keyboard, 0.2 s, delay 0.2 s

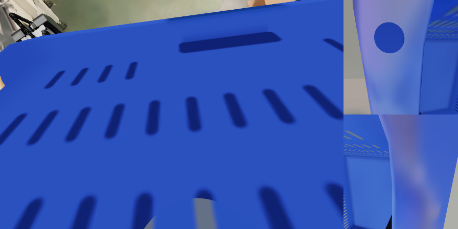R -184 230 0, 20 -81 -56, -98 -13 -17, 10. L 281 223 25, -14 -80 -59, -99 13 6, 9. Camera 1632, -7 98 21, 100 7 0

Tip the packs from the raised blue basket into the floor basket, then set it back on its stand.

R> f3 w4 x10 L> f3 w5 x9
